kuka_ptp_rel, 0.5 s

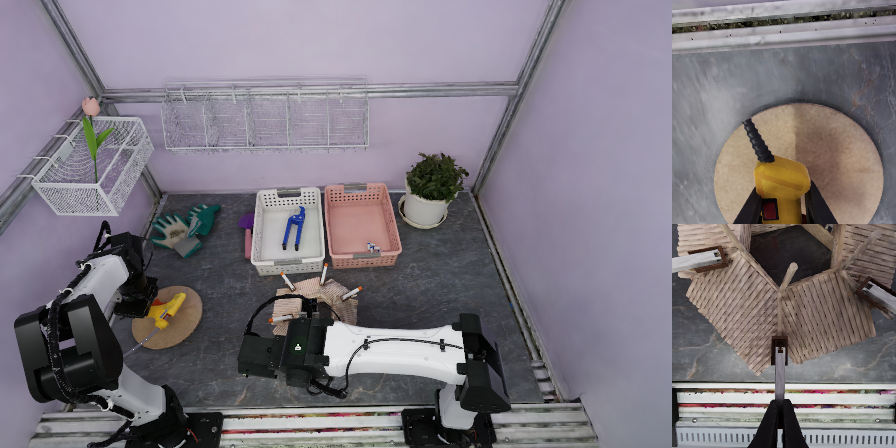R joints 83 96 87 -77 20 82, 97 0 157, 34 2 -94, -2 -100 -3, 6. L joints 19 91 61 -53 -15 -66, 263 442 67, 2 28 -96, 100 -6 1, 29. Camera -136 -53 874, 64 -1 -77, -2 -100 0

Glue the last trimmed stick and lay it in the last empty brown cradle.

R: PTP_REL {A1 -0.04, A2 1.89, A3 -0.13, A4 0.10, A5 -0.08, A6 0.01}
R: GRIP(0.0)
L: PTP_REL {A1 0.03, A2 -0.01, A3 -0.03, A4 -0.08, A5 -0.12, A6 0.05}
L: GRIP(0.0)
